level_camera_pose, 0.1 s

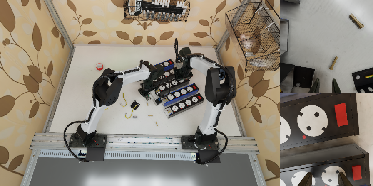R 258 825 578, -4 98 18, 97 0 23, 40. L 51 839 443, 6 98 -16, -82 -5 -58, 20. Camera 884, 0 87 50, 100 0 0
R564706394496598518597500523040 L513710361506598484418495442020

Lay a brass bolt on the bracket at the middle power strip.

R564708394496598517597500523040 L515707356512599492435502424021
